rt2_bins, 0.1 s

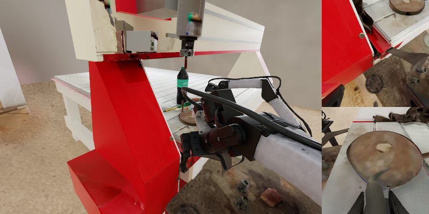R 476 -220 231, 3 90 -44, 100 -4 0, 33. L 269 263 313, 62 -44 -65, -58 -82 0, 89. Camera 74 638 605, 64 -68 -37, -73 -69 0

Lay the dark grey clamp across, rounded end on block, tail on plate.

0 128 128 128 128 128 128 96 128 128 128 128 128 128 8
